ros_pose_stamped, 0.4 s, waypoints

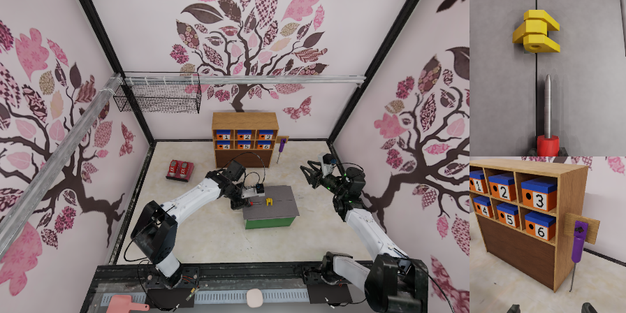R 357 -243 256, 82 56 -14, 56 -83 1, 43. L 247 2 140, -1 -57 -82, -100 -3 3, 13. Camera -112 77 890, 64 -2 -77, -2 -100 1
right_pose: {position: {x: 0.3565, y: -0.2429, z: 0.2559}, orientation: {x: -0.721, y: -0.226, z: -0.627, w: 0.189}}
right_gripper: {position: 0.0427}
left_pose: {position: {x: 0.2474, y: 0.0021, z: 0.1402}, orientation: {x: 0.690, y: -0.659, z: 0.204, w: 0.220}}
left_gripper: {position: 0.0135}

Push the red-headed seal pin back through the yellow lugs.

right_pose: {position: {x: 0.3565, y: -0.2428, z: 0.2558}, orientation: {x: -0.721, y: -0.226, z: -0.627, w: 0.189}}
right_gripper: {position: 0.0435}
left_pose: {position: {x: 0.2559, y: -0.0082, z: 0.1422}, orientation: {x: 0.694, y: -0.654, z: 0.219, w: 0.207}}
left_gripper: {position: 0.0085}
